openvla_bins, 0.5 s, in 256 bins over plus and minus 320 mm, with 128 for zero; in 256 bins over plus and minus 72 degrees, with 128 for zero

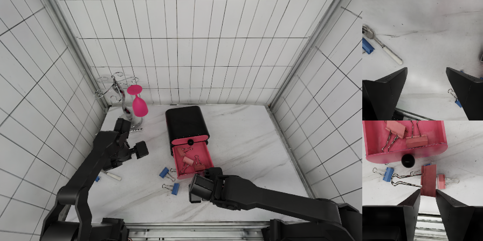R 116 279 635, -6 30 95, 100 -1 7, 21. L -234 179 717, -4 48 88, 92 -33 22, 67. Camera 802, 0 -64 -77

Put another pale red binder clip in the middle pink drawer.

128 123 128 128 129 130 31 128 128 128 128 128 128 201
